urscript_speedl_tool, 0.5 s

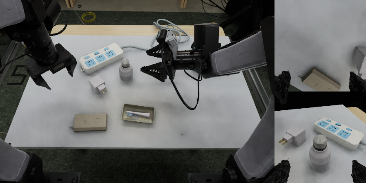R 35 457 425, -93 29 24, 25 1 97, 75. L -227 453 348, 0 100 0, 75 0 66, 71. Camera 567, 1 83 56, 100 -1 0

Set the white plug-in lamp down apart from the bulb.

speedl(in_tool([0.001, 0.000, -0.001, 0.00, 0.00, 0.00]), a=5) # right
rq_move(50) # right
speedl(in_tool([0.001, 0.001, 0.000, 0.00, 0.00, 0.00]), a=5) # left
rq_move(60) # left
